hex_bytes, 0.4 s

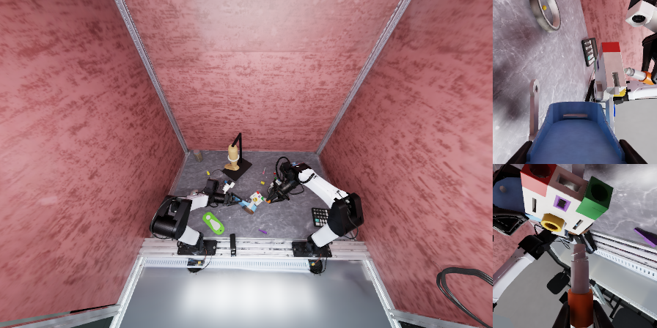R 131 682 323, -71 62 -35, 71 62 -34, 17. L -36 765 355, 96 28 -2, 27 -93 -27, 68. Camera 873, 1 77 64, 100 -1 0

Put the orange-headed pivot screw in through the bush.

80D68782F8596C5B11FFF800800800800800800B5F
